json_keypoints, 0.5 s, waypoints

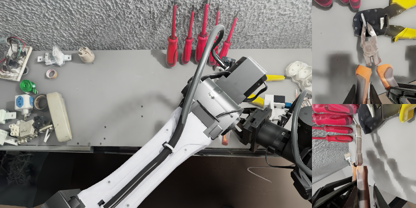R 380 -109 79, 49 72 -49, -48 -25 -84, 23. L 395 -63 80, 22 -17 -96, -30 -95 10, 19. Camera 271 37 629, 22 6 -97, 7 -100 -5
{"right": {"points": [322.0, -195.5, 138.0, 390.7, -103.7, 96.8, 370.0, -114.2, 61.1]}, "left": {"points": [368.7, -42.8, 195.0, 389.5, -81.6, 81.7, 401.4, -44.4, 77.9]}}

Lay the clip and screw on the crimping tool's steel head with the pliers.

{"right": {"points": [328.8, -197.9, 137.1, 389.3, -105.3, 89.7, 379.3, -109.5, 72.9]}, "left": {"points": [366.9, -58.6, 195.7, 392.7, -89.6, 82.2, 399.2, -70.7, 80.3]}}
